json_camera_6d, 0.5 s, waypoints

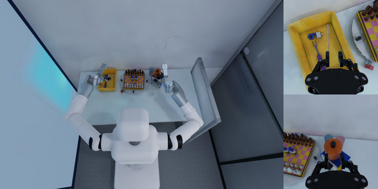R 162 -184 1336, -16 -51 84, 98 -15 9, 28. L -326 -165 1433, 20 -21 96, 95 28 -14, 21. Camera 1339, 1 -47 -88
{"right": {"position": [0.162, -0.184, 1.336], "rotation": [-0.083, -0.844, -0.531, 0.984, -0.155, 0.093], "gripper": 0.028}, "left": {"position": [-0.326, -0.165, 1.433], "rotation": [0.239, -0.938, -0.251, 0.950, 0.279, -0.137], "gripper": 0.021}}

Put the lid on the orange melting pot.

{"done": true}
